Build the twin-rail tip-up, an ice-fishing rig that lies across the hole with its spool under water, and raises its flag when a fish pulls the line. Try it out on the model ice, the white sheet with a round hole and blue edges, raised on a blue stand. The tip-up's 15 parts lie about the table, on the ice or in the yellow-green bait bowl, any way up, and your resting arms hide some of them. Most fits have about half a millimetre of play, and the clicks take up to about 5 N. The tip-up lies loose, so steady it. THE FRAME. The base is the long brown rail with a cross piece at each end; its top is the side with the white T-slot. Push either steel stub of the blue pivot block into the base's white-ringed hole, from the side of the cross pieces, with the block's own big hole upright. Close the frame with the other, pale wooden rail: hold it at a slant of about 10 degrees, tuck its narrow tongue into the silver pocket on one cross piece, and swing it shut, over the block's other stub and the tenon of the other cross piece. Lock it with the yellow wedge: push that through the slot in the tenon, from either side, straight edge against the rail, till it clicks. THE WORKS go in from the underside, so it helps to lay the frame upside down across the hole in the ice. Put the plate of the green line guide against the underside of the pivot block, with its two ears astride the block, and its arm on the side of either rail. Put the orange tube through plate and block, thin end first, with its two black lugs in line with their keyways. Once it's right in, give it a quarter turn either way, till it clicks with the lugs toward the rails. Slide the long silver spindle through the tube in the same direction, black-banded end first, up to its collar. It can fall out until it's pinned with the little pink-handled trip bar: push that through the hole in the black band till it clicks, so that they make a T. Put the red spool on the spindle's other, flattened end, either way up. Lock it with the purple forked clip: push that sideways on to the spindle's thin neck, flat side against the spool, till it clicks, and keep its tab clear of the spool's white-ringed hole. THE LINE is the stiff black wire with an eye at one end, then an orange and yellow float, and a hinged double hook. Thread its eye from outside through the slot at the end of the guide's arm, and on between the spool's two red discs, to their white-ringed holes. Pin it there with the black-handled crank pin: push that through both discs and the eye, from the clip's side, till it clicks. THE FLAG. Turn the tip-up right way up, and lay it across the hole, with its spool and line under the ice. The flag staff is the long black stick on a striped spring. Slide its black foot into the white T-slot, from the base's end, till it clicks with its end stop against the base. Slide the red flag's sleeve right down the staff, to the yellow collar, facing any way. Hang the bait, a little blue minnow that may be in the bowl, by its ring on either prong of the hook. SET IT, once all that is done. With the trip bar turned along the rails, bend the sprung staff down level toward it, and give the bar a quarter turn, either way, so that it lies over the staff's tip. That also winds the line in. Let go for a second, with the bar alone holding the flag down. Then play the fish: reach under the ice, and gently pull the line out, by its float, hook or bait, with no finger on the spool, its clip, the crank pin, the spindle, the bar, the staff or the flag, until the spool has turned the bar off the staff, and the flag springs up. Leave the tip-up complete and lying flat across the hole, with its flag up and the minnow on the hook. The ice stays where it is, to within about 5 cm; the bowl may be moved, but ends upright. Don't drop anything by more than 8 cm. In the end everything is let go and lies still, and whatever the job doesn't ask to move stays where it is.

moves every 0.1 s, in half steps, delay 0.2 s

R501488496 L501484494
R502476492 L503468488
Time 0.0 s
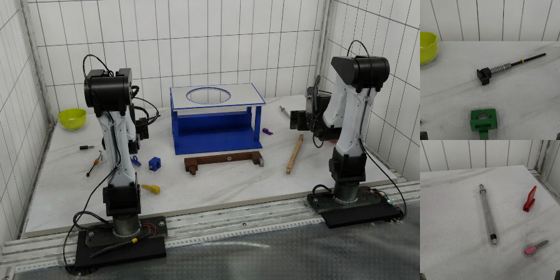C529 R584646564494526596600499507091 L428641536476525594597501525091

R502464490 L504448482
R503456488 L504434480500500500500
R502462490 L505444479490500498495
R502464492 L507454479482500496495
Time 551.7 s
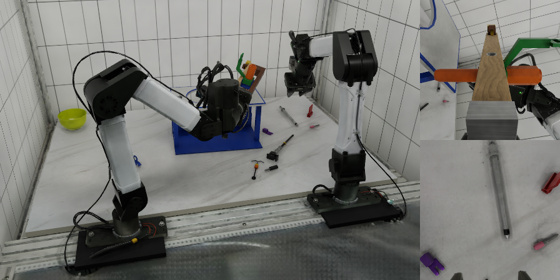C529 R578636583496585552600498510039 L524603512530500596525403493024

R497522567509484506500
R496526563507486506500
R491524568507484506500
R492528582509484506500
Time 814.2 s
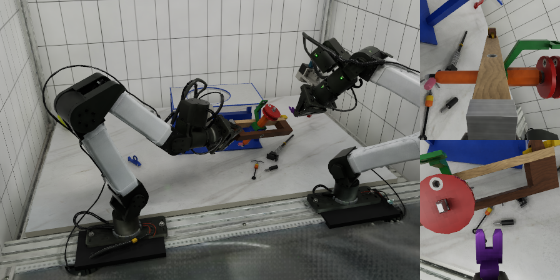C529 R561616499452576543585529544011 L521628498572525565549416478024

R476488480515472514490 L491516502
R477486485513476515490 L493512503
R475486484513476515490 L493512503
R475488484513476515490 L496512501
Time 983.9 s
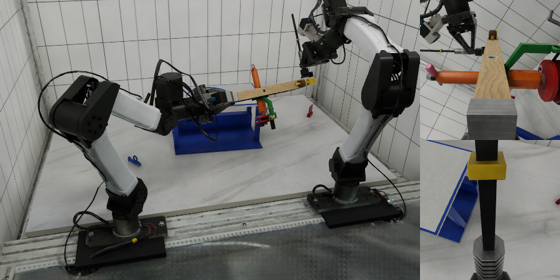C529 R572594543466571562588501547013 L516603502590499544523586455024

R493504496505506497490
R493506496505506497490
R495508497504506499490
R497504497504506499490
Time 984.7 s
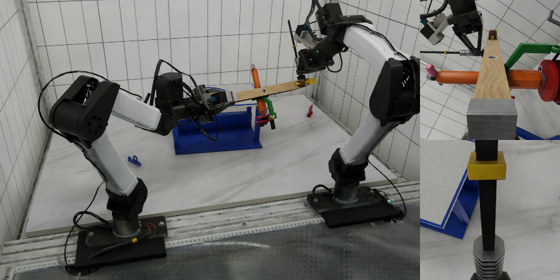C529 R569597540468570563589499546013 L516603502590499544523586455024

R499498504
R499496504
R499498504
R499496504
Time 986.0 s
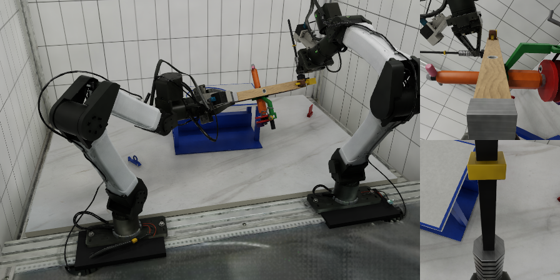C529 R569597540469570565589498545013 L516603502590499544523586455024

R495498497
R489498493
R485498493
R489498493
R497498495
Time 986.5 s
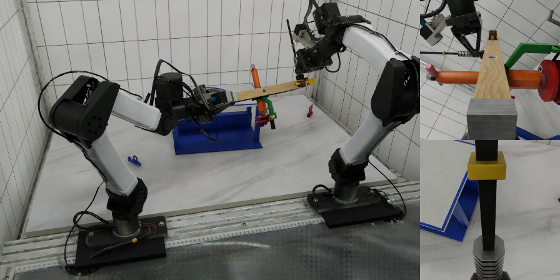C529 R568597540469570565589498545013 L516603502590499544523586455024

hold
hold
hold
hold
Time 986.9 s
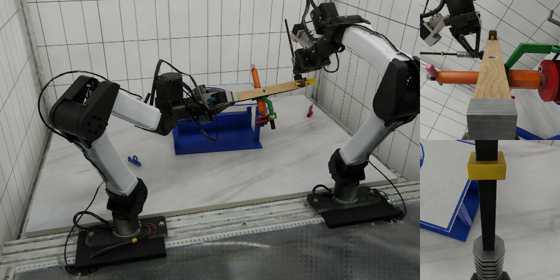C529 R567596539469569565589498545013 L516603502590499544523586455024

hold
hold
hold
hold
hold
R500502498
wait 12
R495502497
R489502493
R488502491
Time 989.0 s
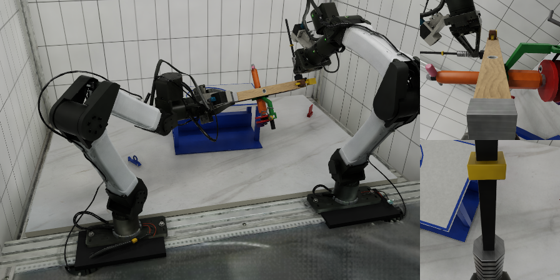C529 R567596539469569565589498545013 L516603502590499544523586455024

R491500494
R491500494
R491500494497498505490
R491500496497496505490
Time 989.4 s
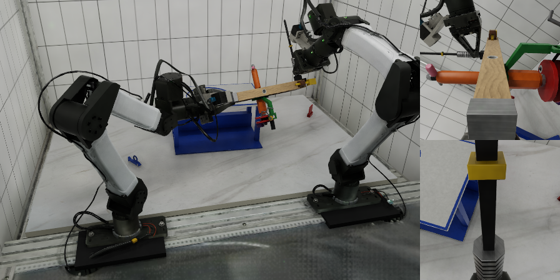C529 R566597538472570566590496543013 L516603502590499543523586455024

R491500496497496505490
R491500496497496505490
R491500494497496505490
R491500494497496505490
R491500496497496505490
R491500494497496505490
R491500494497496505490
R491500494497496505490
R491500496497496505490
R491500496497496505490
R491500494497496505490
R491500494497496505490
R491500496497496505490
R491500496497496505490
R491500496497496505490
R491500496497496505490
R491500494497496505490
R491500496497496503490
R491500496497496503490
R491500496497496503490
R491500496497496503490
R491500496497496503490
R491500496497496503490
R491500496497496503490
R491500496497496503490
R491500496497496503490
R491500496
R491498496
R493498494
R493498494
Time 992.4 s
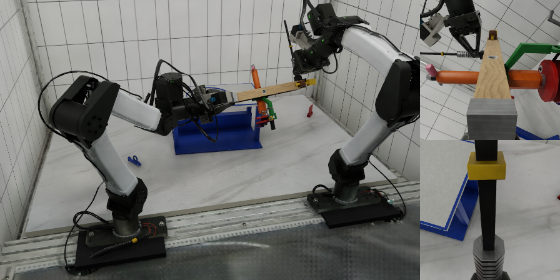C529 R566597538472570566590496543013 L516603502590499543523586454024

R493496494
R497498497499496504490
R502498502499496504490
R507498506497496503490
R510498508
R514498509
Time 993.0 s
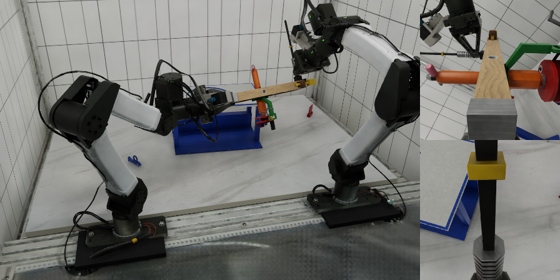C529 R567597538470570564590499543013 L516603502590499543523586454024

R512498509
R513498507503498495490
R513498507504500493490
R513498507504500493490
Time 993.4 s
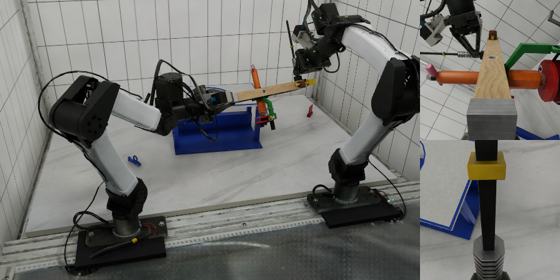C529 R567597539466571562589503545013 L516603502590499544523586454024

R513498507504500493490
R513498507504500493490
R513496507504502493490
R513498507504502491490
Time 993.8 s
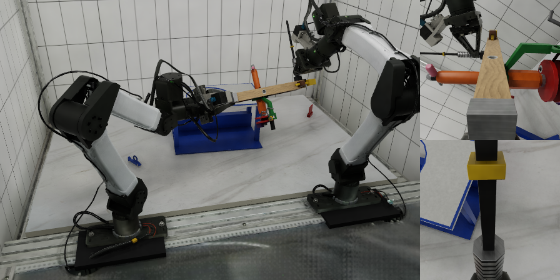C529 R567597539466571562589504545013 L516603502590499544523586454024

R513496507504502491490
R513496507506502491490
R513496507506502491490
R513496507506502491490
R513496507506502491490
R513496507506502491490
R513496507506502491490
R513496507506502491490
R513496507506502493490
R513496507506504493490
R513496507505504495490
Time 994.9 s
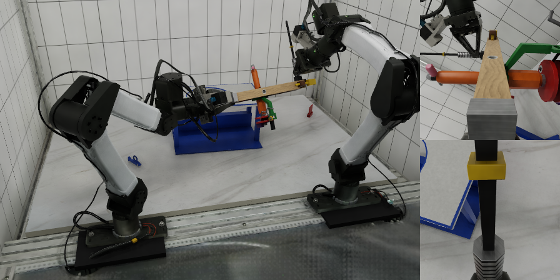C529 R567598539466571561589503546013 L516603502590499544523586454024

R513496507505504495490
R513496507505504495490
R513496507505506495490
R513496507503506495490
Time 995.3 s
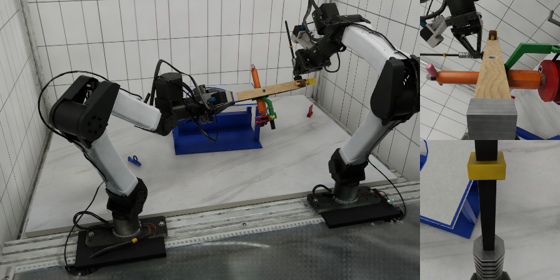C529 R567598539465571561588502547013 L516603502590498544523586455024

R513496507503506495490
R513496507505506495490
R513496507505506495490
R513496507505506495490
R513496507505506495490
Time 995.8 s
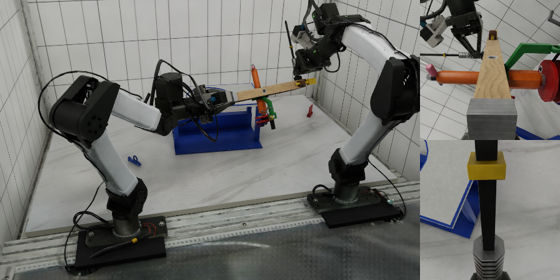C529 R567598539465571561588502547013 L516603502590498544523586455024

R513496507503506495490
R513496507503506495490
R511496507503506497490
R509496506505504497490
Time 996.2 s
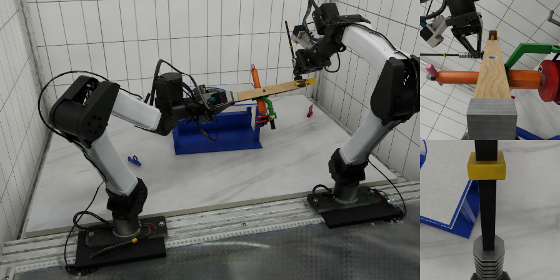C529 R567598539466571562588502547013 L516603502590498544523586455024

R509496506503504497490
R509496506503504497490
R509496506503504497490
R505494503503504497490
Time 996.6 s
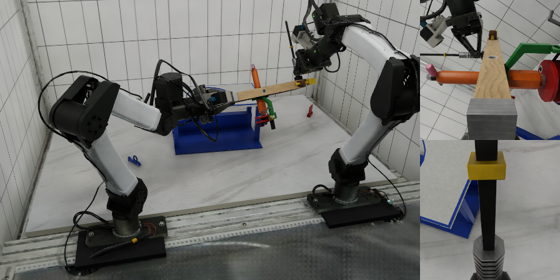C529 R567598539466571562589501547013 L516603502590498544523586455024

R500492502503504497490
R498494502
R500494502
R505496503
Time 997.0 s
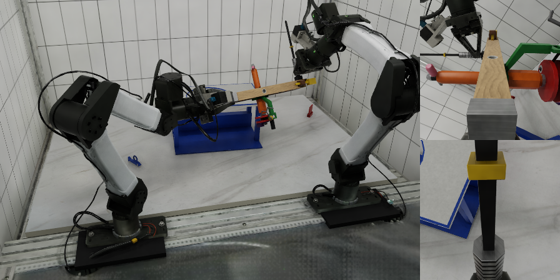C529 R567597539467571562588500547013 L516603502590498544523586455024

R505496503
R503496503
R503496503
R503496503
R503496503
R503496503
R503498503
hold
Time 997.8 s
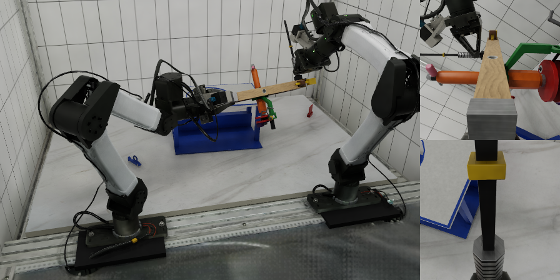C529 R567597539468571563589499546013 L516603502590498544523586455024

hold
hold
hold
hold
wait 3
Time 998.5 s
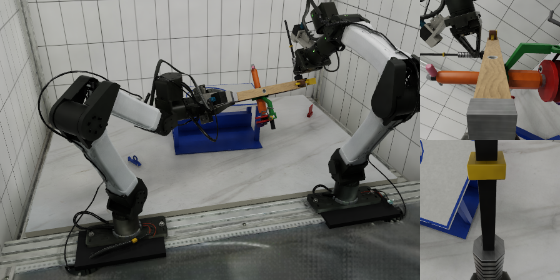C529 R567597539468571563589499546013 L516603502590499544523586455024

hold
R495498497
R489498493
R484500490
R488498491
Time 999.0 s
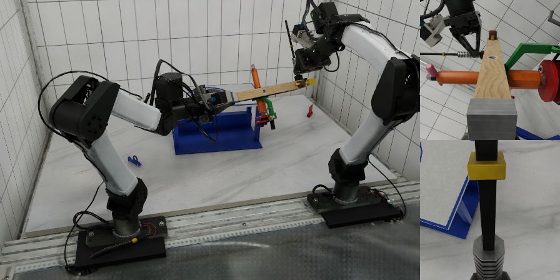C529 R567597539469571563589499545013 L516603502590499544523586455024

R489498493
R489498493
R489498493501496504490
R489498493501496504490
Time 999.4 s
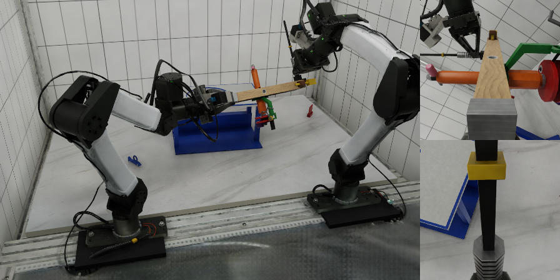C529 R566597539471571564590497544013 L516603502590499544523586454024

R489498493501496504490
R489498493501496504490
R489498493501496504490
R489498493501494504490
R491500494501496504490
R493500496
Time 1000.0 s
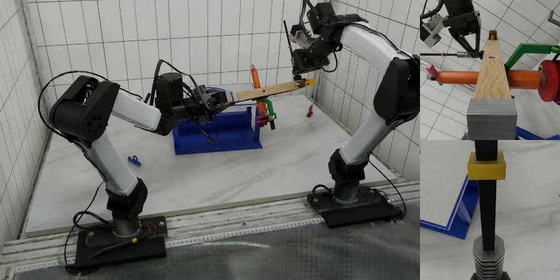C529 R566597538471571564590498543013 L516603502590499544523586455024

R493500496
R493502496
R493502496
R493502496
R493502496
R493502496
R493502496
R494502499
R496502501
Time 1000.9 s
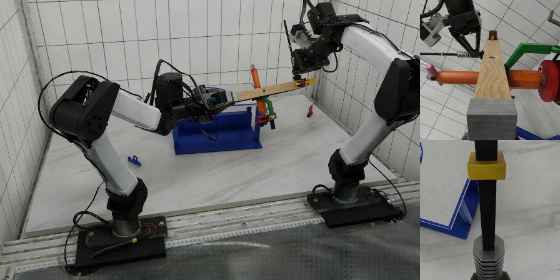C529 R566597538470571564590498544013 L516603502590499544523586455024

hold
hold
R501502504
R501502504
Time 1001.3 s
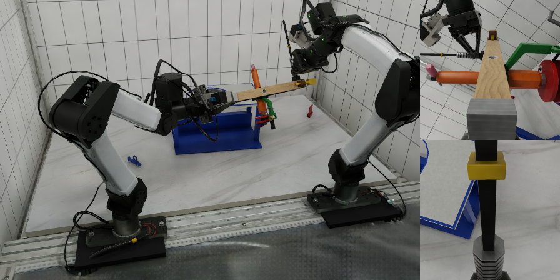C529 R565597537468570563589500545013 L516603502590499544523586455024

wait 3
R493502496497496503490 L500500498
R481502492496492507490 L502502498
R474502486494488509490 L502502498
R468502480491486512490 L505502497500502500490
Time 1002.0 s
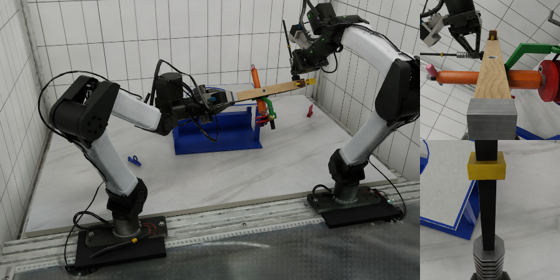C529 R565597538468570563589500545013 L516603502590499544523586455024

R459502474491484514490 L505502497
R448502468488480518490 L507502495
R446502467488482518490 L507502497
R444502467488482518490 L507502497
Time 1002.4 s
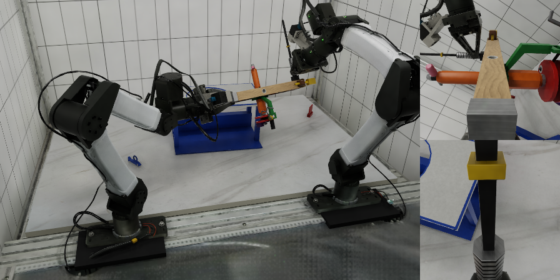C529 R564597537467570563589500546013 L516603502590499544523586455024

R442500465490482518490 L507502497
R442500465490482518490 L507502497
R440500464488482518490 L507502497
R437500461487480520490 L507502497
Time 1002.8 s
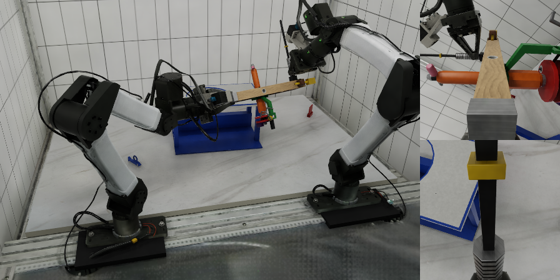C529 R562597537469570564589499545013 L516603503590499544524586455024

R433500460487478522490 L507502497
R430500458487476522490 L507502495
R430500458486476524490 L507502495
R432500458485474523490 L509504496
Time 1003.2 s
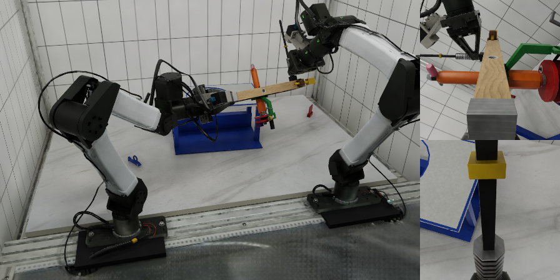C529 R562596537472570566590496542013 L516603503590498544523586455024

R440502464487476522490 L507502495
R447504470488478518490 L507502495
R449504470488480518490 L507502495
R455504473488482516490 L505502497
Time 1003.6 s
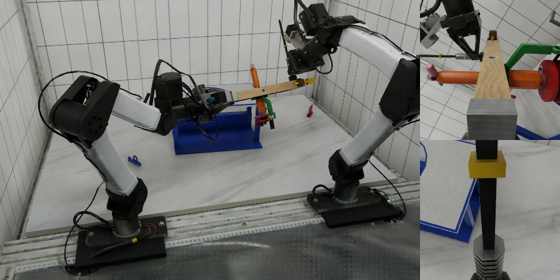C529 R562596537473569567591495542013 L516603503590498544523586455024

R461504475491484512490 L505502497
R466504478492486510490 L505502497
R466504478492486510490 L505502497
R471506481492488508490 L505502497
R477506485494490507490 L503502497500500500490
R477506485494490507490
R477506485494490507490 L503502497
R477504485494490507490 L503502497
R477504485492490506490 L503502497
R477504485494490507490 L503502497
R477504485494490507490 L503502497
R477504485492490506490 L503502497
R477504485492490506490 L503502497
R477504485494490507490 L503502497
R482504488495492505490 L503502497
R485502493497494503490 L503502497
R489500493497496503490 L503502497
R494500499500498502490 L503502497
R498498502 L503502497
R500498502502500500490 L503502497
L503502497
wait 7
R489500495497492505490 L503502497
R478502487493484511490 L505502497498502502490
R470504479488478516490 L507504495
R461504471485474519490 L507504495498504502490
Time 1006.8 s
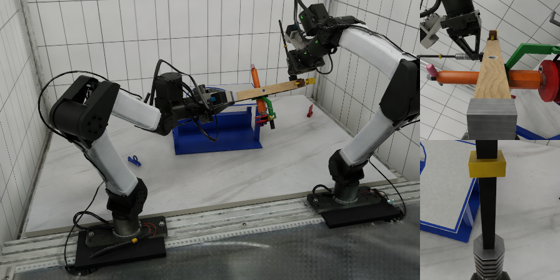C529 R562596537473569567591495542013 L516603502590498544523586455024

R451502464485472521490 L507504495
R440500458485470523490 L507504497
R443500461485474519490 L507502497
R453500465488478516490 L505502497
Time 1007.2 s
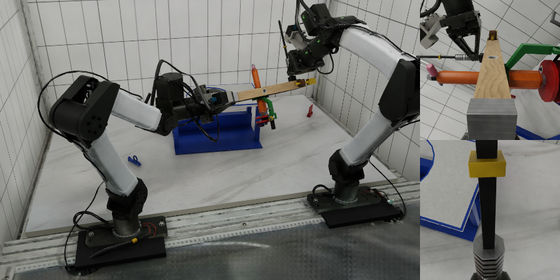C529 R560597536467570564589500546013 L516603502590499544524586455024

R451500464488480516490 L505502497
R449500464488480518490 L505502497
R449498464488480518490 L505502497
R449498464488480518490 L505502497
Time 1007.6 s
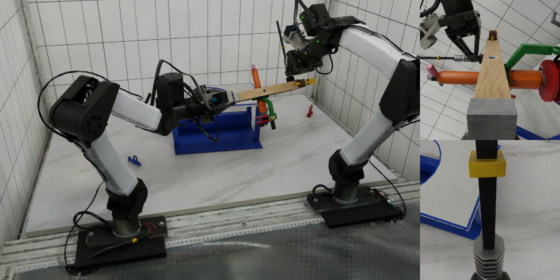C529 R559597535467570564589500547013 L516603502590499544524586455024

R447498463488480518490 L505502497
R443498463488478518490 L505502497
R445498463487478520490 L505502497
R445498463487476520490 L505502497
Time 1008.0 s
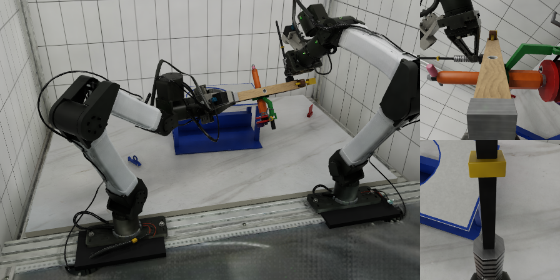C529 R559597535469570565589498545013 L516603502590499544524586455024

R458500470488482516490 L502502498
R468500477492486510490
R470500479492488510490 L500502498
R477502483492490506490 L500502500
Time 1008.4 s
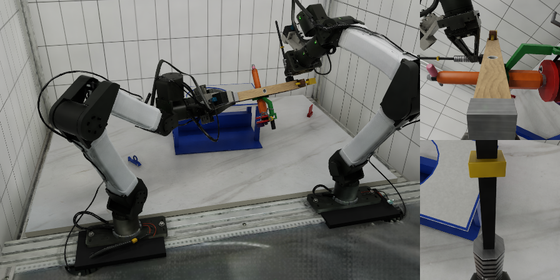C529 R559597535469570565589497545013 L516603502590499544524586455024

R485502486495492505490
R489502487495494503490 L498502500500502500490
R492502490496496501490
R498502491496498499490 L498502500
R503502495498500498490 L496502501
R509502498499502496490 L496500501
R509502498
R509502498
R509502498
R509502498
R509502498
R509502498
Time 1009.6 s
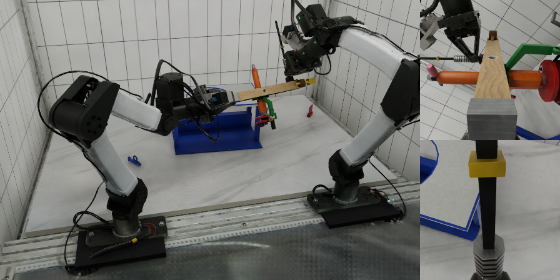C529 R559597535470569565589497545013 L516603502590499544523586455024

R509502498
R507502497
R507502497
R507502497
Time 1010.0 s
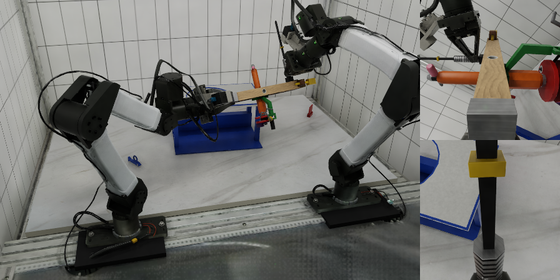C529 R559597535469570565589497545013 L516603502590499544523586455024

R506500499
R506500499
R506500499
R506500499
R506500499
R506500499
R506498499
R506498501
R506498501
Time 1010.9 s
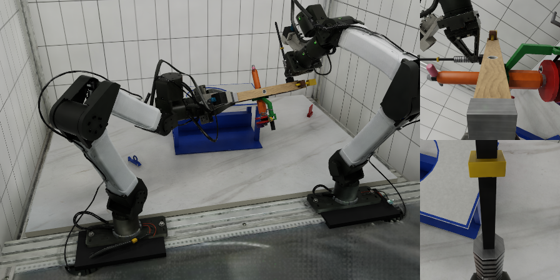C529 R559597534470570564589497545013 L516603502590499543523586455024

R504498501
R504498501
R504498501
R504498501
R504498501
R506498501
R506498501
R504498501501502496518
R504498501501502496518
R504498501500502498515
L497498503
L497498505
R497498497 L496498507500494500490
